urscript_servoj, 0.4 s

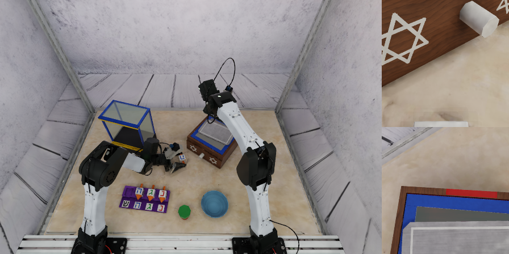R joints 23 124 129 -65 27 50, 506 -173 226, 60 -24 -77, -52 -84 -14, 60. L joints -24 123 55 33 43 25, 383 2 18, 26 -87 -42, -96 -29 1, 72. Camera -141 -46 879, 65 0 -76, 0 -100 0
servoj([0.4055, 2.1565, 2.2536, -1.1350, 0.4763, 0.8700]) # right
rq_move(90) # right
servoj([-0.4196, 2.1405, 0.9646, 0.5715, 0.7484, 0.4321]) # left
rq_move(57) # left

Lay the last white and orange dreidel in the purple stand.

rq_move(88) # right
servoj([-0.4363, 1.7450, 0.7717, 0.3203, 0.5422, 0.0110]) # left
rq_move(72) # left
